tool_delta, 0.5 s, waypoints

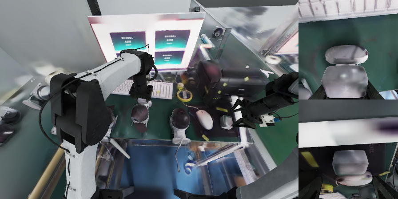R 401 470 245, -31 94 10, -34 -1 -94, 83. L -47 440 341, 1 100 4, 97 0 -22, 54. Camera 521, -2 79 62, 100 3 0

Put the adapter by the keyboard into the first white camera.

R500500500500500500499 L499501510500500500458
